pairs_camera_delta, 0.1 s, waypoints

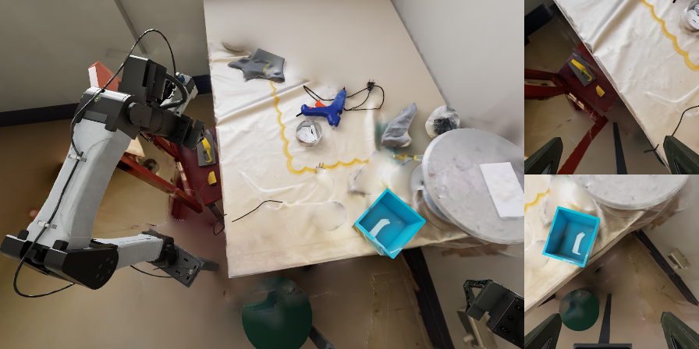R 417 225 439, 23 -4 97, 87 46 -18, 92. L -194 -116 634, 20 -4 98, 90 39 -17, 92. Camera 801, 0 -38 -92

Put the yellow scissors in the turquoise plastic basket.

L: position x=-35 y=-28 z=+100 rotation rx=-1.7 ry=-9.2 rz=-11.9 grip=-10
